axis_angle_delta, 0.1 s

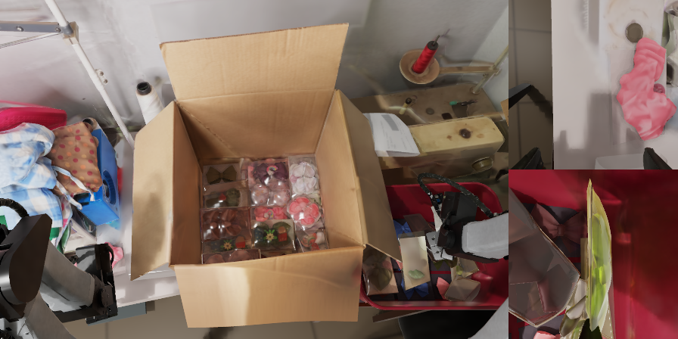R 296 -464 102, 20 -52 -83, 9 -83 54, 0. L 186 405 81, 18 38 -91, 94 21 28, 75. Camera 57 29 965, 46 1 -89, 0 -100 -1

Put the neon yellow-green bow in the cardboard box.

right position: -0.9 0.4 5.1; rotation: 0.96 -0.28 0.01 7.3; gripper: 0.0
left position: 0.0 0.0 0.0; rotation: -0.17 0.99 0.01 0.1; gripper: 7.6
